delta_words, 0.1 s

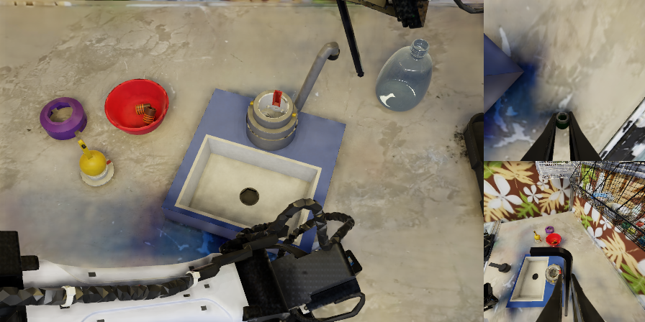R 123 382 439, -83 47 29, 32 -1 95, 11. L 65 681 129, 23 97 11, 45 -1 -89, 18. Camera 696, 0 88 48, 100 0 0

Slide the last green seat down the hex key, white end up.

R close 11 L right 1 up 1 cw 1 close 1
